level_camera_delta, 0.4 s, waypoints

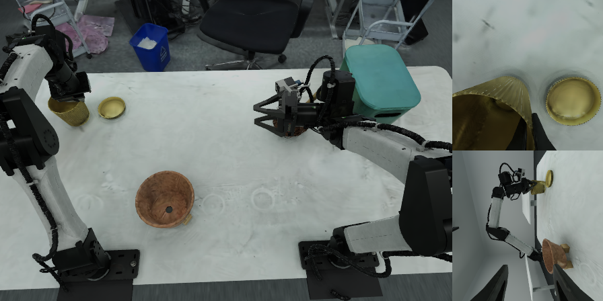R 84 522 375, -98 15 11, 14 99 -3, 53. L -458 647 525, -15 97 20, 93 7 35, 7. Camera 728, 1 89 47, 100 -1 0

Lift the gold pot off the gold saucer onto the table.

R500500500500500500499 L500501503501500499493
